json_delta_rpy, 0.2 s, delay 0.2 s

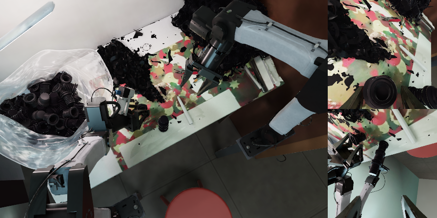R 241 -99 180, -28 65 -71, -69 -65 -32, 59. L 289 63 42, 17 -83 -53, -76 -46 47, 55. Camera 51 91 798, 26 -13 -96, -45 -89 0

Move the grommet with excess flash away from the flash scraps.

{"left": {"position": {"x": 0.0, "y": -0.5, "z": 0.2}, "grip": 0.55}}
